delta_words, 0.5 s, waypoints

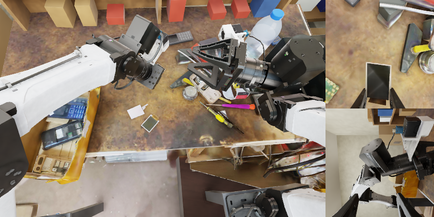R 87 353 254, -97 0 24, -1 100 -1, 58. L -7 533 320, 32 88 35, 82 -8 -57, 34. Camera 590, 4 93 37, 100 -4 0

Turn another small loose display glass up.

R down 1 tipaway 0 close 1 L left 4 down 27 near 7 tipnear 2 cw 4 tipleft 6 close 3
